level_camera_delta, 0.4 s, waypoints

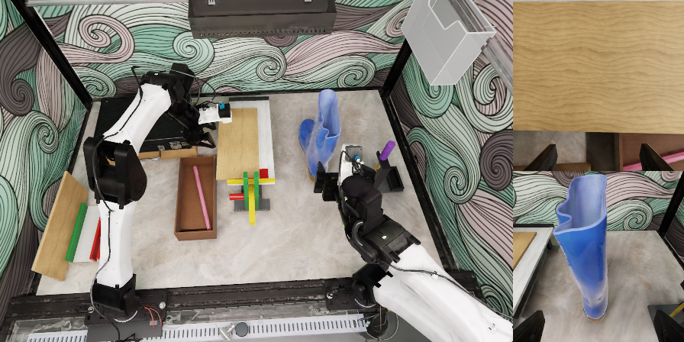R 200 635 403, -1 29 96, 100 -1 2, 89. L -137 722 567, 49 87 4, 4 3 -100, 65. Camera 853, 0 85 52, 100 1 0

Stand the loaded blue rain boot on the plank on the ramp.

R496481502510493502501 L492518496495501504501
